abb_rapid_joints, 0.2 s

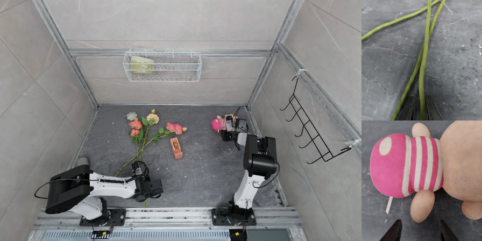R joints -10 109 59 -1 -14 -15, 457 -347 38, 64 13 -76, 17 -99 -3, 50. L joints -70 88 34 -38 -40 -92, 168 158 20, 59 24 -77, 36 -93 -1, 19. Camera -138 -49 895, 64 -1 -77, 0 -100 1
T_ROB_R: MoveAbsJ [-9.9,109.3,58.9,-0.9,-14.1,-15.0], vmax, fine, tool0;
T_ROB_R: g_MoveTo 49.5;
T_ROB_L: MoveAbsJ [-69.8,87.6,33.7,-38.4,-39.8,-91.5], vmax, fine, tool0;
T_ROB_L: g_MoveTo 18.8;

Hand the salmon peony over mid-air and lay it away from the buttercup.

T_ROB_R: MoveAbsJ [-12.8,100.8,60.4,-9.1,-19.5,-27.5], vmax, fine, tool0;
T_ROB_R: g_MoveTo 50.0;
T_ROB_L: MoveAbsJ [-69.8,88.5,31.9,-35.1,-39.7,-91.5], vmax, fine, tool0;
T_ROB_L: g_MoveTo 1.4;
